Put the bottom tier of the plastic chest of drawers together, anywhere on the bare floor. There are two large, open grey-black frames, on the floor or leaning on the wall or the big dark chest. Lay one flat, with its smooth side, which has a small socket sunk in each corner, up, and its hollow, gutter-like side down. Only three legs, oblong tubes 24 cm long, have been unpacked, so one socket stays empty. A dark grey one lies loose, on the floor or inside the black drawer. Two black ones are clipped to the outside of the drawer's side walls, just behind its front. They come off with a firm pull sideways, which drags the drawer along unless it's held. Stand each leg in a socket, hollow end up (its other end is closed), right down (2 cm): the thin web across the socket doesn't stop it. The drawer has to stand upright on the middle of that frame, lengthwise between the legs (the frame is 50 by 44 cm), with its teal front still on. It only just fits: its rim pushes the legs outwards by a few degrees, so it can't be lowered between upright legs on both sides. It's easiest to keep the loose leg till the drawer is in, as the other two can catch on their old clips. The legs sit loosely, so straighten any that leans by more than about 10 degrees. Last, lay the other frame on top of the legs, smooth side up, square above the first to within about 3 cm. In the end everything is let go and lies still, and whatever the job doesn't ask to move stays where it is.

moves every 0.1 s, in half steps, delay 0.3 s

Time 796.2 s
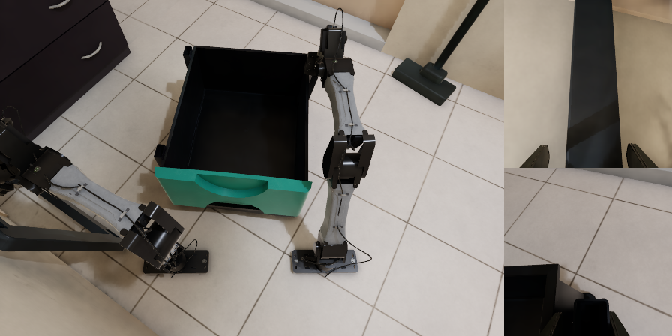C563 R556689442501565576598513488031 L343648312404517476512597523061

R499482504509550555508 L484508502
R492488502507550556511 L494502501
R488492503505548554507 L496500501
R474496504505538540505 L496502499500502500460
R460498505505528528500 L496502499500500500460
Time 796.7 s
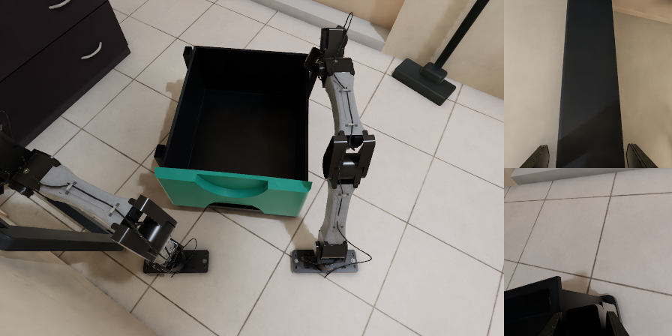C563 R556687443501563578586539468038 L338649311404518477513597522061

R464500504503518514500 L498502499500500500460
R472502505502512508500 L500500498500500500460
R472502505503506503500 L500500498500498500460
R470502503
R472502503 L506484509
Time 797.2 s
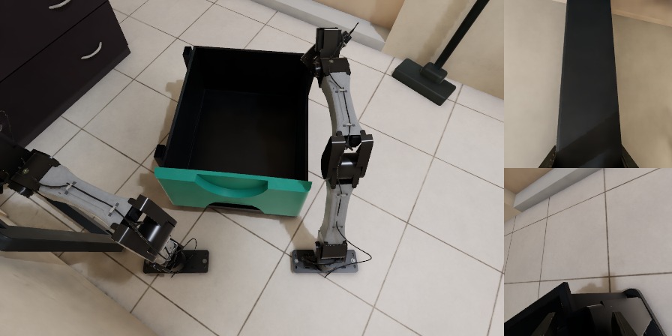C563 R554687443504562578571553455043 L338649311404518478513597522041

R474502502 L511468520
R478492501504496499516 L526440533501502504490
R484486500506496499516 L543418543504506507490
R491472498508494492516 L560400545508512515490
R499460494511492487509 L571386541511514522490
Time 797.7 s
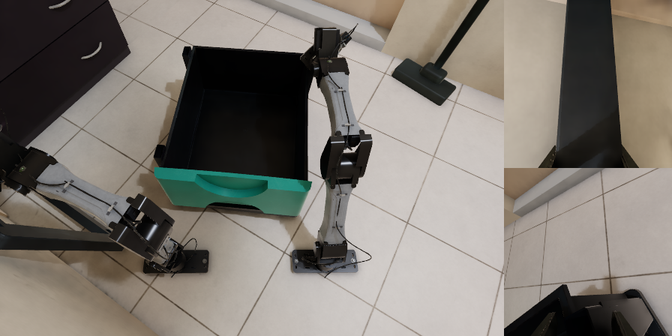C563 R553686444504561579571554455055 L339646314404520479516597520041

R500446500518494488500 L585384529514516525490
R503432503522496491500 L597380520514518525490
R503406505535496492500 L605372510519520526490
R503380505546496493500 L608368503521520528490
R518382457539486484494 L605372502527522527490
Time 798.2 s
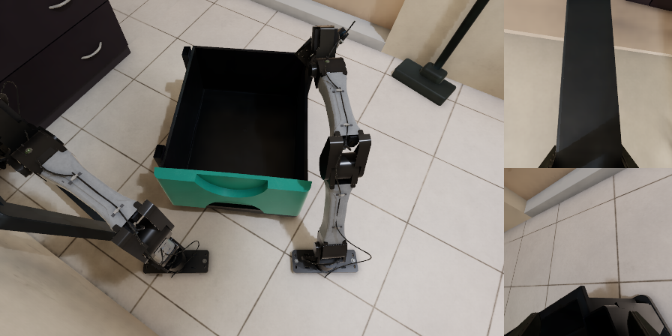C563 R552683446503555583573556461067 L348634325402515490513597520041

R530402411531476476494 L603378500528524524490
R541426377521468466493 L597382500534524523490
R556440365515464461495 L594384498540526521490
R554460364510462456492 L585398494543524517490
R544474364508458455495 L576410490543524515490
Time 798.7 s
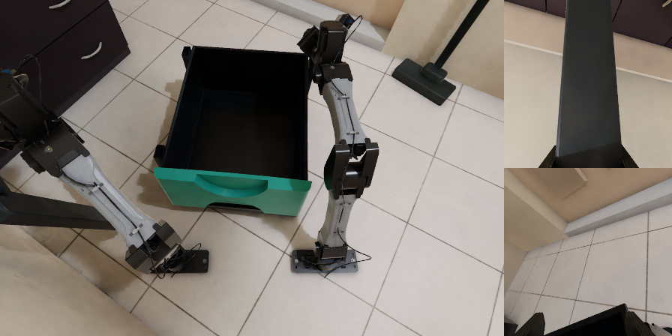C563 R552662440494530595579559486060 L365612329400501507503596529041

R536486364505456453495 L561428490538520512490
R533492361503454454500 L553442491533518509490
R533492361503454454500 L541460492524514505490
R529492362505452453500 L529474491519510504490
R527492362508452455500 L521482493517508502490
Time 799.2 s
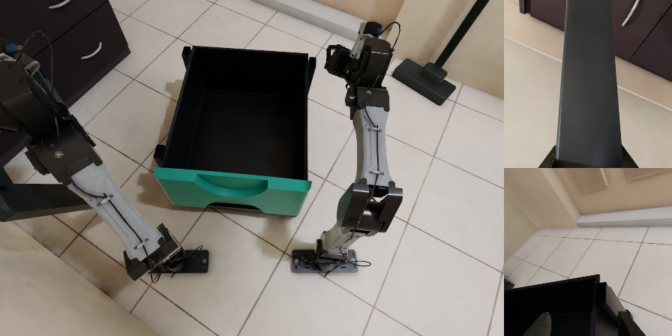C563 R563654413479530593591540508050 L376597329402491517500590544041

R525490364510450455500 L519484495515508503490
R520480378514452456500 L519484493515508503490
R516464393522454456500 L519486493515508503490
R508462414526460461500 L519486493513506503490
R509468432525466465500 L517486492511504502490
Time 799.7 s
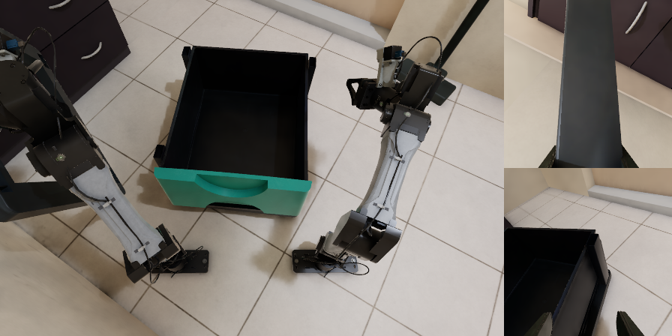C563 R573654383462542582592522532050 L377596329402490519500588547041

R509482453520474471500 L509492494506502501490
R514490466517478475500 L501496498
R512496481512486483500
R508496492511490485500
R505500495508496492500
